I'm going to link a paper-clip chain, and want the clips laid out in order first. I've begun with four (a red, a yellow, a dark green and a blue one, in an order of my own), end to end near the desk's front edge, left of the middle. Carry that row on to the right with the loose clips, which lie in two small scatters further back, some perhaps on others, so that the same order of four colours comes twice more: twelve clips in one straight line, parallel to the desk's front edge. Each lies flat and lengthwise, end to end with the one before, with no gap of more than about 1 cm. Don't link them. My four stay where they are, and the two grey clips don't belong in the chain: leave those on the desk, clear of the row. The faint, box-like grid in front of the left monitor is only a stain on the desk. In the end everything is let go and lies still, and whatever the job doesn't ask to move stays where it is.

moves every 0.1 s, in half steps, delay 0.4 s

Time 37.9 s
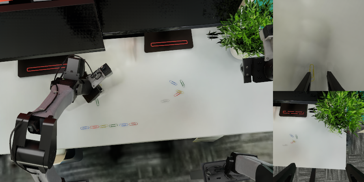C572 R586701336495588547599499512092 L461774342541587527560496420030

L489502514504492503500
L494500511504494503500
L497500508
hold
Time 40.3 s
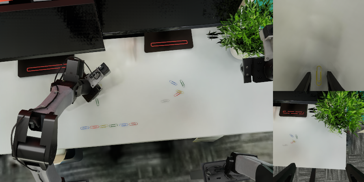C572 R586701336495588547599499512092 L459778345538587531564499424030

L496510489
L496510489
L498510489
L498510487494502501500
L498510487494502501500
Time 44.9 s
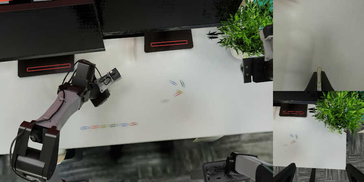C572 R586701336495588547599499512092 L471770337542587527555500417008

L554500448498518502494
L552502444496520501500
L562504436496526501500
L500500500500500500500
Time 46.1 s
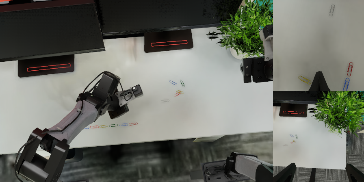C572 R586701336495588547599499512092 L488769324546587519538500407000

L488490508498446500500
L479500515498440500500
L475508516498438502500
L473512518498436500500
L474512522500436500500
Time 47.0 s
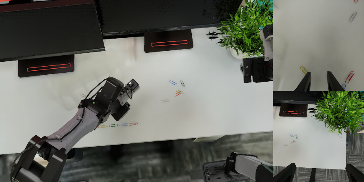C572 R586701336495588547599499512092 L485768325535588533570499429030

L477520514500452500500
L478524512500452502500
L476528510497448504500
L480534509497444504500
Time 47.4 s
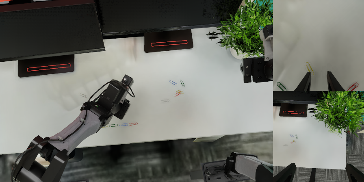C572 R586701336495588547599499512092 L483768328524587542587499451030

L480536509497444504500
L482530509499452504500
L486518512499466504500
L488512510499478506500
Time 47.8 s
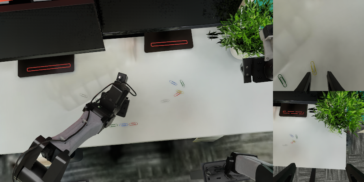C572 R586701336495588547599499512092 L481769329516587547596498472030

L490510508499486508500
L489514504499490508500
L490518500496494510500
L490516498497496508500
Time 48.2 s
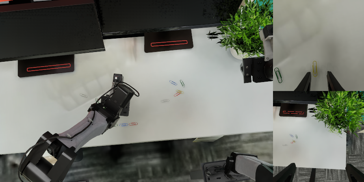C572 R586701336495588547599499512092 L480772329508587549599496490030

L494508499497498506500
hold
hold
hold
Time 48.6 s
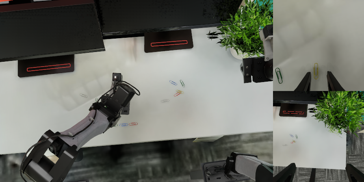C572 R586701336495588547599499512092 L479773330505587549600498494030

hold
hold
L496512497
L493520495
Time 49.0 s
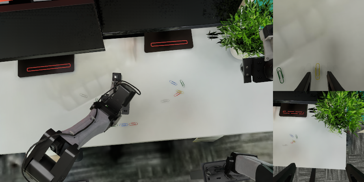C572 R586701336495588547599499512092 L479773330503588548600500495030

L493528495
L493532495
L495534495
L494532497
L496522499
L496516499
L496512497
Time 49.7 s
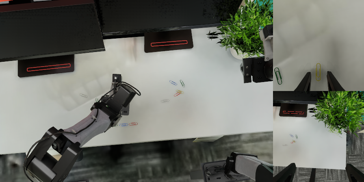C572 R586701336495588547599499512092 L478776330502588547600501495030

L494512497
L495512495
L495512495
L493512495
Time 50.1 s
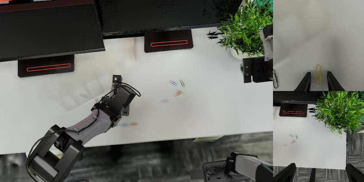C572 R586701336495588547599499512092 L478778330502588547600500495030

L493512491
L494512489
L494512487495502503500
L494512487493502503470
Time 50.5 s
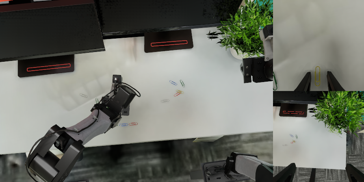C572 R586701336495588547599499512092 L479778331503587549600499495030

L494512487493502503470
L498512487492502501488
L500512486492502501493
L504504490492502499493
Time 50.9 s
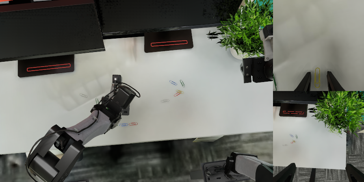C572 R586701336495588547599499512092 L478778331502586551600500496021

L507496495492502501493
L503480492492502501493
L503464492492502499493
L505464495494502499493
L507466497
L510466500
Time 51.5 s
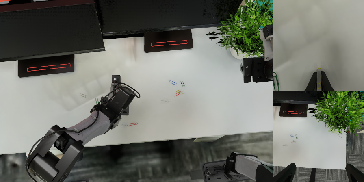C572 R586701336495588547599499512092 L478778331501586552600501496008

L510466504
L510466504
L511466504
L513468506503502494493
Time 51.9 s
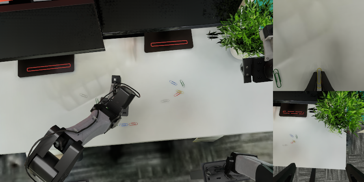C572 R586701336495588547599499512092 L477778330500587549600502496008

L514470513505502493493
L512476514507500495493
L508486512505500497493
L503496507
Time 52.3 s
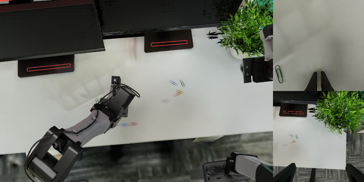C572 R586701336495588547599499512092 L477777328500589546600503495008

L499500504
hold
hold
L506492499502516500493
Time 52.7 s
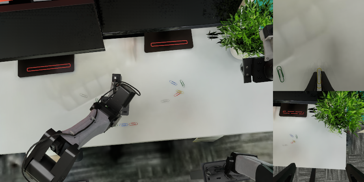C572 R586701336495588547599499512092 L478774330502588547600500495008

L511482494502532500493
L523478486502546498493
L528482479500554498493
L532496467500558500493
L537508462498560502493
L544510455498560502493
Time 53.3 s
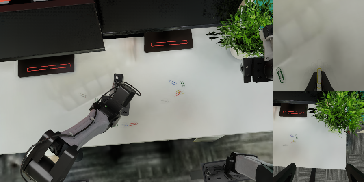C572 R586701336495588547599499512092 L480772329506588548599500487008

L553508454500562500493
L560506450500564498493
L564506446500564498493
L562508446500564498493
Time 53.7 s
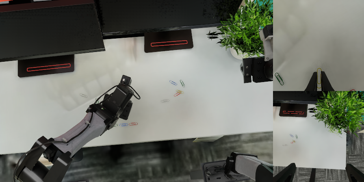C572 R586701336495588547599499512092 L484769326517588545593501463008

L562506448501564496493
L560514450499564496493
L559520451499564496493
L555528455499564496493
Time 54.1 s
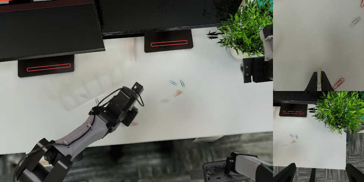C572 R586701336495588547599499512092 L491769320529588537578501438008

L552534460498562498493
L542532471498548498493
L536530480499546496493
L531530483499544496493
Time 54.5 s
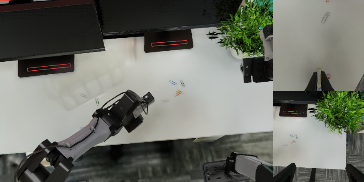C572 R586701336495588547599499512092 L499769314539588528557501418008

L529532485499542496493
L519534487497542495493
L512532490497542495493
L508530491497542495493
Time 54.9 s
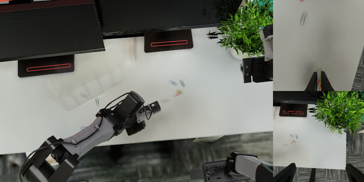C572 R586701336495588547599499512092 L502772310543588518537501407008

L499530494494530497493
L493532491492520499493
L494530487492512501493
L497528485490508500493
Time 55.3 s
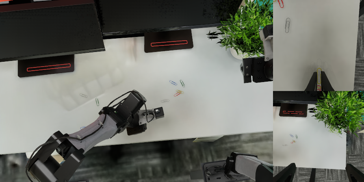C572 R586701336495588547599499512092 L505774309547588510518502402008

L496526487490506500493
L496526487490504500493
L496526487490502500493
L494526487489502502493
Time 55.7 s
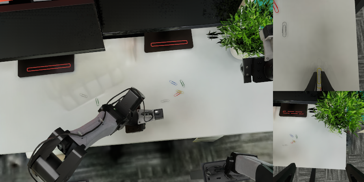C572 R586701336495588547599499512092 L505775309549587508509503400008

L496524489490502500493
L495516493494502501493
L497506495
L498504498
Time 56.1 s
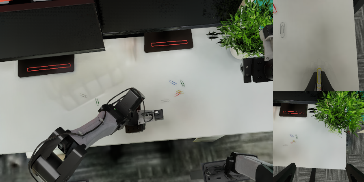C572 R586701336495588547599499512092 L505776309549587506508502400008

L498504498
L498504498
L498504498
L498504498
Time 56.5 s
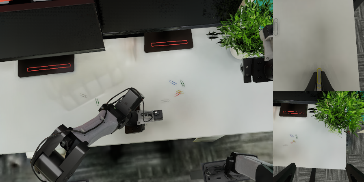C572 R586701336495588547599499512092 L505778308549587503507499400008

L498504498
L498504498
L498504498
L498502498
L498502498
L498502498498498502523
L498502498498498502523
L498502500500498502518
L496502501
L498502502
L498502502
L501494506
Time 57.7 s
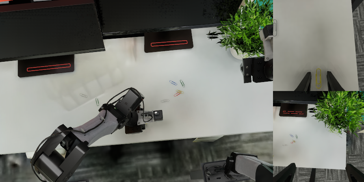C572 R586701336495588547599499512092 L505778308549587502507499400029

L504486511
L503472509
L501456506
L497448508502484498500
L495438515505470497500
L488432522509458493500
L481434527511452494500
